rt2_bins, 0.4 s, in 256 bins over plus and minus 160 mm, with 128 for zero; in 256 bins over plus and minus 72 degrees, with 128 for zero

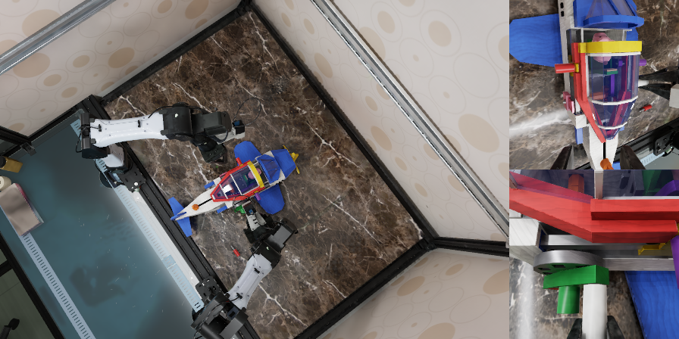R 274 -122 76, 7 70 -71, 99 -13 -3, 16. L 303 74 241, 11 -44 -89, -16 -89 42, 34. Camera 262 -157 1346, 9 12 -99, 81 -59 0

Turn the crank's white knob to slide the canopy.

0 131 127 119 128 128 128 218 128 128 128 128 128 128 161
